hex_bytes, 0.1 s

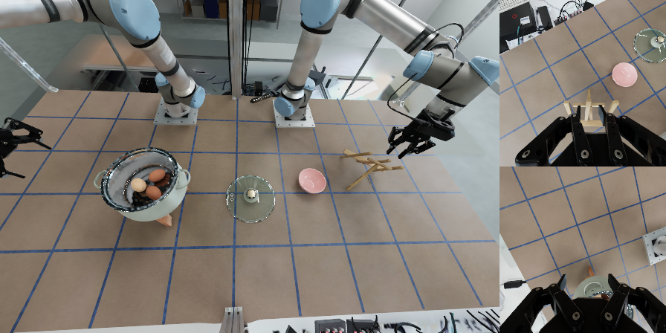R -568 445 254, 3 99 10, 31 -10 95, 88. L 599 526 385, -13 96 -23, -88 0 47, 42. Camera 807, 5 86 50, 100 -6 0

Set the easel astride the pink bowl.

8008008008008008000017FF80284780080080086D
